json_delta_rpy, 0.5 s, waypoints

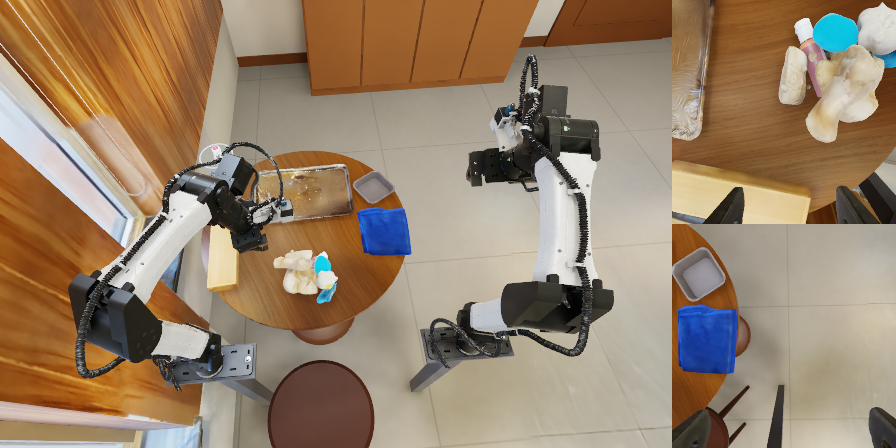R 275 -353 309, 47 1 -88, -1 -100 -1, 94. L 240 165 179, 13 -26 -96, -97 -23 -6, 54. Camera -193 2 900, 53 -2 -85, -7 -100 -3

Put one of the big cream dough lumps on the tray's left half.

{"left": {"position": {"x": -17.6, "y": -31.1, "z": -36.9}, "rotation": {"roll": 1.1, "pitch": 3.6, "yaw": -27.2}}}
